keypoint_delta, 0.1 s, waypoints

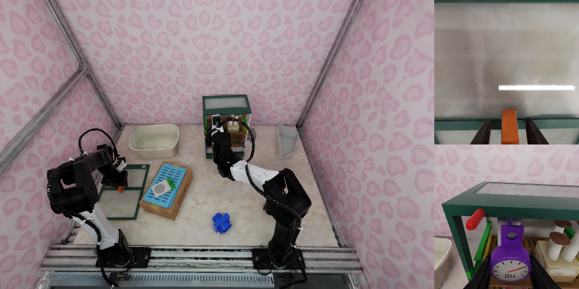R -1 611 620, -9 5 99, 99 -5 9, 41. L -468 860 456, 1 100 3, 100 -1 1, 39. Camera 880, 0 77 64, 100 0 0

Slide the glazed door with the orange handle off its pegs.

R499497499541497504459502496 L501501499504499501495499501
